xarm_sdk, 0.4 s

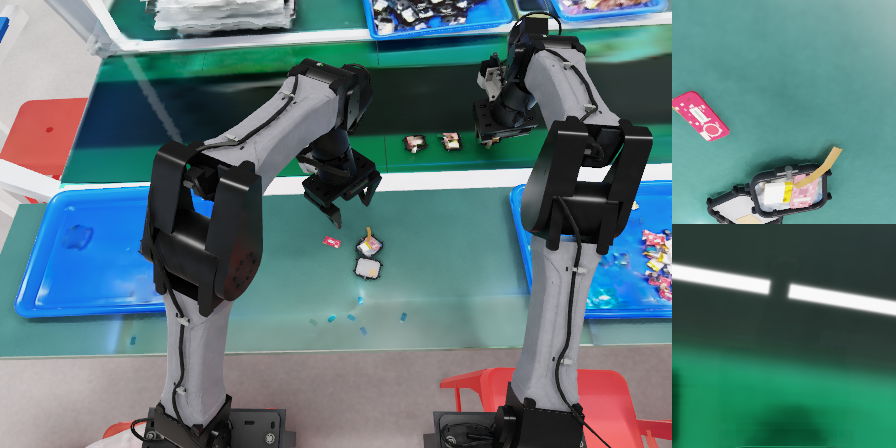R 541 -263 26, 22 3 -97, 17 -99 1, 44. L 345 13 78, -19 -18 -97, 66 -75 1, 62. Camera -3 0 702, 46 5 -89, 2 -100 -5
right.set_servo_cartesian([540.9, -263.4, 26.2, 179.5, -13.0, 9.7])
right.set_gripper_position(406)
left.set_servo_cartesian([345.5, 12.6, 77.6, 179.6, 15.1, 41.1])
left.set_gripper_position(570)

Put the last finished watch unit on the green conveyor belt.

right.set_servo_cartesian([549.4, -272.0, 11.7, 177.0, -13.3, 9.3])
right.set_gripper_position(352)
left.set_servo_cartesian([334.2, 11.4, 82.5, 182.4, 18.1, 45.1])
left.set_gripper_position(576)
